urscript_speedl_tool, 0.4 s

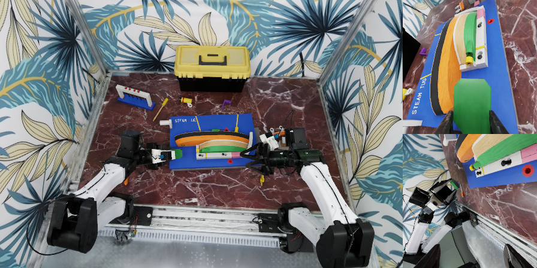R 166 799 351, -87 47 17, 43 87 -24, 66. L -115 877 410, 80 49 34, 8 47 -88, 37. Camera 979, 1 87 50, 100 -1 0

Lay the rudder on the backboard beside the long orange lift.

speedl(in_tool([-0.055, -0.001, 0.061, 0.39, -0.16, 0.18]), a=5) # right
rq_move(75) # right
speedl(in_tool([0.162, 0.015, 0.066, 0.11, 0.77, 0.80]), a=5) # left
rq_move(255) # left
